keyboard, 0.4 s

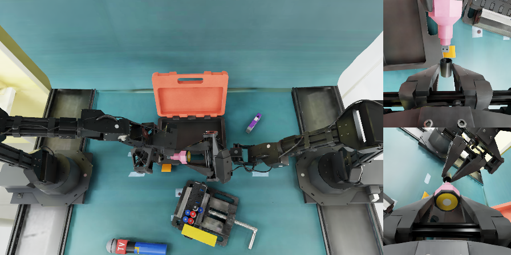R -25 729 239, -96 26 8, -8 -57 82, 42. L -121 747 245, 28 96 -1, -7 1 -100, 21. Camera 873, -2 91 42, 100 2 0

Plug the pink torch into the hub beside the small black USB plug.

R> d8 r1 x42 L> a9 f3 w1 x21
